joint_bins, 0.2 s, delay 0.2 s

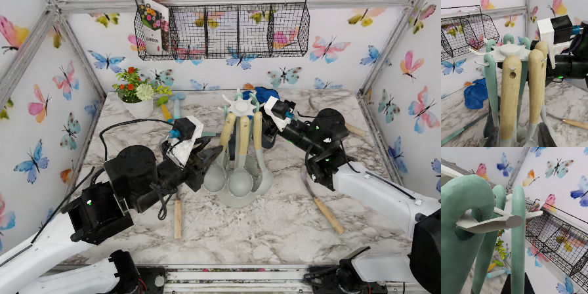R joints 26 80 49 41 -28 -21, 350 -43 352, 57 80 16, 69 -58 43, 6. L joints -57 50 58 -16 -11 -2, 211 58 381, 70 -69 -16, -70 -71 0, 29. Camera -106 31 835, 56 1 -83, 0 -100 -2

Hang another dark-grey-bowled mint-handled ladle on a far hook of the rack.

128 128 128 128 127 128 0 128 128 128 128 128 128 84
